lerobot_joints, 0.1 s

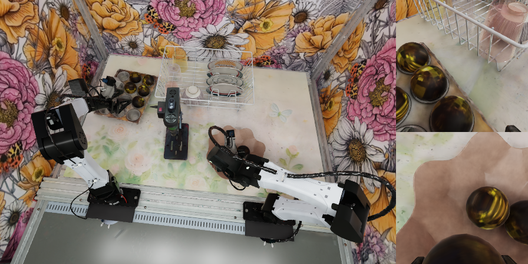R joints 65 65 41 -42 30 48, 183 -117 116, 61 11 -78, 18 -98 0, 57. L joints 25 100 56 -10 59 47, 402 339 123, 64 -64 -42, -69 -72 5, 66. Camera -133 -23 895, 46 3 -89, 10 -99 2
{"right_j1.pos": 64.8, "right_j2.pos": 65.0, "right_j3.pos": 41.3, "right_j4.pos": -41.6, "right_j5.pos": 30.3, "right_j6.pos": 47.6, "right_grip.pos": 61, "left_j1.pos": 25.3, "left_j2.pos": 100.1, "left_j3.pos": 55.5, "left_j4.pos": -9.5, "left_j5.pos": 59.0, "left_j6.pos": 46.7, "left_grip.pos": 72}

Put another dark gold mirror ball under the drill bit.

{"right_j1.pos": 64.9, "right_j2.pos": 64.0, "right_j3.pos": 43.5, "right_j4.pos": -40.8, "right_j5.pos": 31.0, "right_j6.pos": 46.7, "right_grip.pos": 59, "left_j1.pos": 25.3, "left_j2.pos": 100.1, "left_j3.pos": 55.5, "left_j4.pos": -9.5, "left_j5.pos": 59.0, "left_j6.pos": 46.7, "left_grip.pos": 73}
